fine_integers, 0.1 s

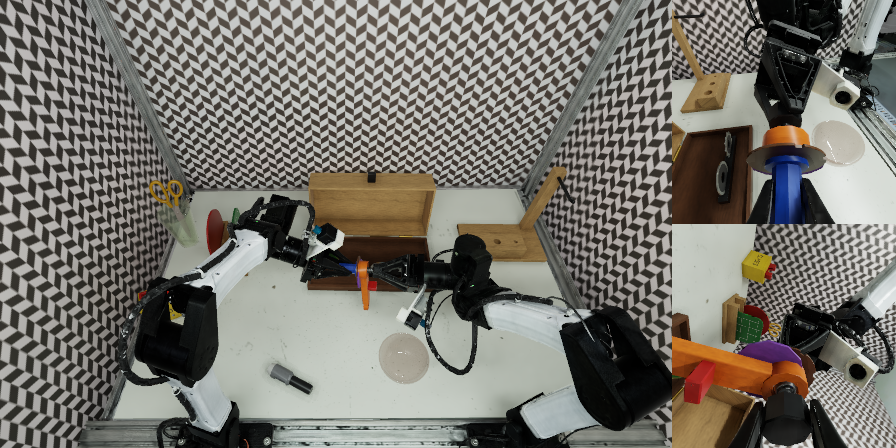R 288 -26 218, 15 99 -8, -31 12 94, 32. L 301 46 213, -16 -93 -33, -98 17 -2, 21. Camera -119 57 879, 63 1 -77, 0 -100 -2
28750,-2630,21787,-1957,20897,18799,3156,30107,4597,21257,12896,-15575,9422,2083

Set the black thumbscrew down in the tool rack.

28670,-4112,21758,-1654,21012,18793,0,30293,4918,21076,13076,-15509,9393,0
